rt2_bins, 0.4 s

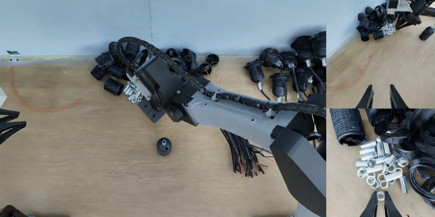R 330 30 20, 35 34 -87, 71 -71 1, 13. L 224 298 169, 49 -59 -64, -77 -64 1, 26. Camera 54 -5 687, 35 0 -93, 0 -100 0

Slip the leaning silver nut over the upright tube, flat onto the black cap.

0 128 129 128 128 128 128 233 128 128 128 128 128 128 185
